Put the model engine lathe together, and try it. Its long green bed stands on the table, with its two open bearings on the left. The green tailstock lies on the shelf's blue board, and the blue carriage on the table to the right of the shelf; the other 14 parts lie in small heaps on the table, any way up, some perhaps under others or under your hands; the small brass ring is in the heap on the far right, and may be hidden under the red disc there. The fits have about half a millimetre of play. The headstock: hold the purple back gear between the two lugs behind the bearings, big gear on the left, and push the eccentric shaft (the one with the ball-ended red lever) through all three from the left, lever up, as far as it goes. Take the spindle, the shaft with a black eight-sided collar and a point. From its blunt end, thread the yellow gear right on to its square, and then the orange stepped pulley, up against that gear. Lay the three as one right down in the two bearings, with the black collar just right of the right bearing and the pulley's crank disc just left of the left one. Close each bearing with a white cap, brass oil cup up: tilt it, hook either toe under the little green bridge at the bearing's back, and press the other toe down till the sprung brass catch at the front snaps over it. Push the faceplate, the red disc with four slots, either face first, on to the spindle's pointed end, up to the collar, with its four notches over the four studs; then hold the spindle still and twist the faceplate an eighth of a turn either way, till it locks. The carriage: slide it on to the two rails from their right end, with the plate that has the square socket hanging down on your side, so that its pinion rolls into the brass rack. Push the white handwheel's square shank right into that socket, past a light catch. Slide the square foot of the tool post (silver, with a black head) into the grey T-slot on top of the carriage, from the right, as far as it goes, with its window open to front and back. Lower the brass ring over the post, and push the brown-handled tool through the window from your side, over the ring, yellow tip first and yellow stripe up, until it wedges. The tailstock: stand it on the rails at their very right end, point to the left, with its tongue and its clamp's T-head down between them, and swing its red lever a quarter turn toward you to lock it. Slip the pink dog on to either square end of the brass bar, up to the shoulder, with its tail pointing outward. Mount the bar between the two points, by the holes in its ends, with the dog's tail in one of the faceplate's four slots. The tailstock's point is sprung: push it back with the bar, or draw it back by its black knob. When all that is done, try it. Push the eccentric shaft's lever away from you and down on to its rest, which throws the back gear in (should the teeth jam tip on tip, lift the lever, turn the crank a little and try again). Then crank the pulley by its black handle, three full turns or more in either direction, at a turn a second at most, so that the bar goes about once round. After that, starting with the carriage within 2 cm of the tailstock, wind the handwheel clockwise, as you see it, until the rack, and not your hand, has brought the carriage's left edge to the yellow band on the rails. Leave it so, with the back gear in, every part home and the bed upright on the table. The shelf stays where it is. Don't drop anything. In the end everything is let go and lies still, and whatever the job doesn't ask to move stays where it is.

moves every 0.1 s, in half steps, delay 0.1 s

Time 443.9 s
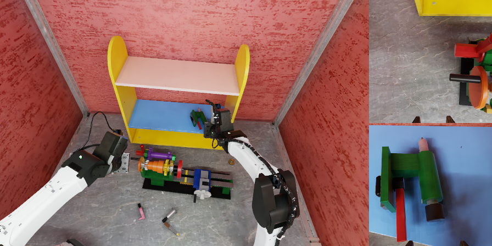C549 R534675400484563576599511512040 L442667348497582558600504499022

R490516548509498501500
R491514540509498501500
R492510538509498501500
R491506532509498501500
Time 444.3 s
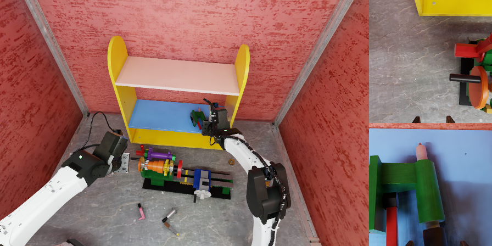C549 R533679406484562577599511512040 L442667348497582558600504499022

R492500523506498502500
R493500522506498502500
R493500522506498502500
R491504521
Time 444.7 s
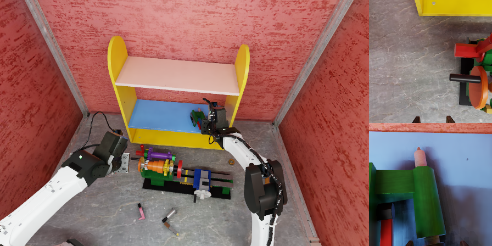C549 R532680409484561577599511512040 L442667348497582558600504499022

R493508519
R492508516
R491510513
R491508511
